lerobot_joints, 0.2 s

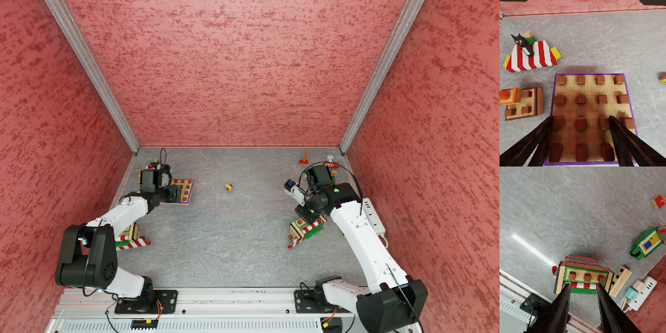R joints 14 70 70 -70 -1 -31, 248 -239 192, 32 10 -94, 68 -71 16, 37. L joints -3 87 50 -13 0 1, 395 288 93, 65 -3 -76, -6 -100 -1, 77. Camera -122 -36 893, 63 -1 -77, -1 -100 1
{"right_j1.pos": 13.6, "right_j2.pos": 69.9, "right_j3.pos": 70.0, "right_j4.pos": -70.1, "right_j5.pos": -1.2, "right_j6.pos": -30.9, "right_grip.pos": 40, "left_j1.pos": -2.6, "left_j2.pos": 87.5, "left_j3.pos": 50.2, "left_j4.pos": -12.6, "left_j5.pos": 0.1, "left_j6.pos": 1.2, "left_grip.pos": 83}

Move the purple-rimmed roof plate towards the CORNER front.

{"right_j1.pos": 13.6, "right_j2.pos": 69.9, "right_j3.pos": 70.0, "right_j4.pos": -70.1, "right_j5.pos": -1.2, "right_j6.pos": -30.9, "right_grip.pos": 40, "left_j1.pos": -1.5, "left_j2.pos": 78.7, "left_j3.pos": 39.6, "left_j4.pos": -6.6, "left_j5.pos": 3.8, "left_j6.pos": 4.6, "left_grip.pos": 68}
